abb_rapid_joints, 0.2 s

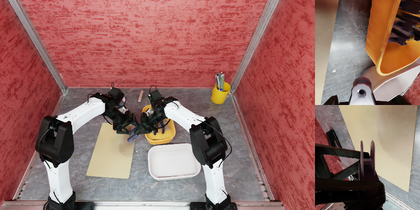R joints 31 118 95 -50 -48 49, 316 31 142, -22 72 -65, -25 -69 -68, 7. L joints -22 115 92 -57 34 -40, 345 58 119, -9 -57 -81, 28 -80 53, 58. Camera -128 -62 888, 63 0 -77, 0 -100 0
T_ROB_R: MoveAbsJ [31.3,117.9,94.7,-50.1,-47.9,48.6], vmax, fine, tool0;
T_ROB_R: g_MoveTo 7.5;
T_ROB_L: MoveAbsJ [-22.4,114.7,91.7,-57.3,34.5,-40.4], vmax, fine, tool0;
T_ROB_L: g_MoveTo 58.5;

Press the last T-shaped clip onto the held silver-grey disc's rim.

T_ROB_R: MoveAbsJ [31.9,115.8,93.1,-50.1,-47.9,49.4], vmax, fine, tool0;
T_ROB_R: g_MoveTo 0.0;
T_ROB_L: MoveAbsJ [-21.3,117.5,95.1,-56.9,34.1,-39.4], vmax, fine, tool0;
T_ROB_L: g_MoveTo 17.5;
